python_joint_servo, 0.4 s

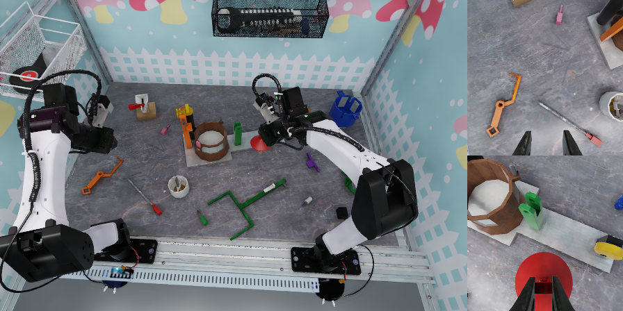R joints 25 86 67 -32 -10 -10, 353 -108 166, 48 42 -77, 63 -78 -3, 16. L joints 16 62 70 -72 12 21, 238 337 229, 48 -7 -87, -14 -99 1, 27. Camera -198 -32 845, 56 2 -83, 5 -100 1
right.servo_j([0.435, 1.497, 1.163, -0.556, -0.179, -0.175])
right.gripper.move(0.016)
left.servo_j([0.284, 1.075, 1.229, -1.249, 0.210, 0.370])
left.gripper.move(0.027)

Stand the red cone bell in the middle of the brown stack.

right.servo_j([0.653, 1.518, 1.282, -0.559, 0.107, 0.107])
right.gripper.move(0.000)
left.gripper.move(0.028)
